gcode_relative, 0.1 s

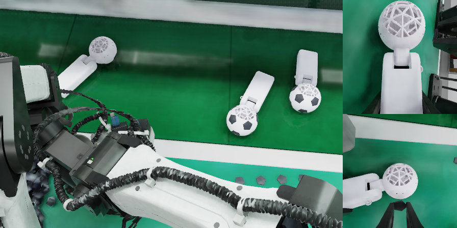R 196 55 83, 33 -16 -93, 3 -98 18, 17. L 202 138 40, -43 -65 -62, -68 -22 70, 44. Camera -20 -5 709, 52 5 -85, 10 -100 0

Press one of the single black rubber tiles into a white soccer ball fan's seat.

T1 G91 G1 X0.0 Y0.0 Z0.0 A0.0 B0.1 C0.0 S0.0
T2 G91 G1 X0.0 Y0.0 Z0.0 A0.0 B0.0 C0.0 S0.0
